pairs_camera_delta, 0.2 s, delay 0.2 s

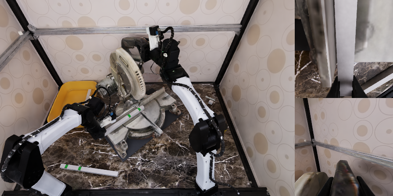R -28 -252 745, -63 -66 41, 77 -48 43, 37. L -238 190 849, 11 57 81, 66 57 -49, 20. Camera 882, -1 -64 -77

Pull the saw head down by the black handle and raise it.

R: position x=+46 y=+30 z=-19 rotation rx=-1.0 ry=+1.3 rz=-0.5 grip=-6 | L: position x=+0 y=+0 z=+0 grip=-20
